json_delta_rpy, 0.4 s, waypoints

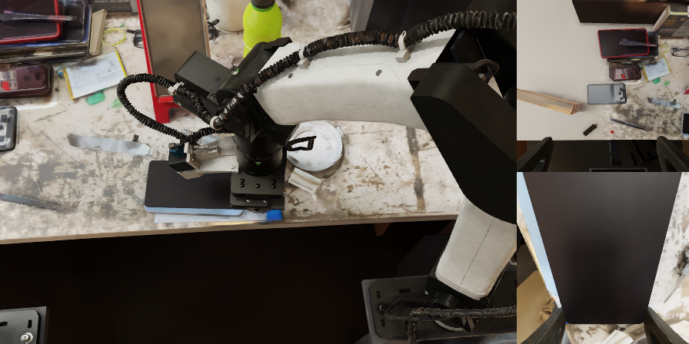R 183 -81 22, 0 0 -100, 99 -13 0, 71. L 279 351 309, 46 0 -89, -2 -100 -1, 94. Camera -106 -56 702, 41 -3 -91, -8 -100 0

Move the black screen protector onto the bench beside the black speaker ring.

{"right": {"position": {"x": -11.6, "y": -38.8, "z": 30.7}, "rotation": {"roll": -3.0, "pitch": 2.3, "yaw": -4.7}, "grip": 0.70}, "left": {"position": {"x": -0.1, "y": -0.1, "z": 0.1}}}
